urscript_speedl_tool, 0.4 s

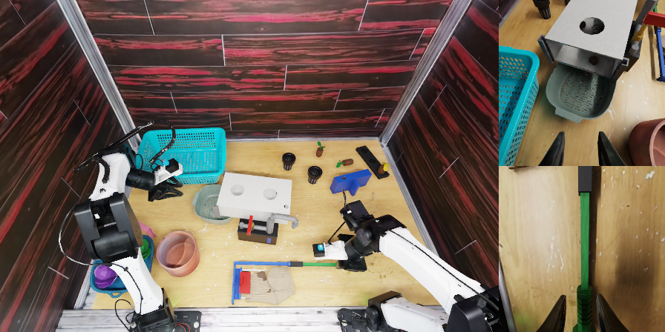R 268 818 277, -22 98 0, 2 1 100, 28. L -240 711 479, 74 65 15, 20 1 -98, 33. Camera 882, -1 78 63, 100 1 0

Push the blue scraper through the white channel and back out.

speedl(in_tool([0.028, 0.026, 0.068, -0.08, 0.01, 0.01]), a=5) # right
rq_move(181) # right
speedl(in_tool([0.004, 0.001, 0.000, 0.00, 0.02, 0.00]), a=5) # left
rq_move(168) # left
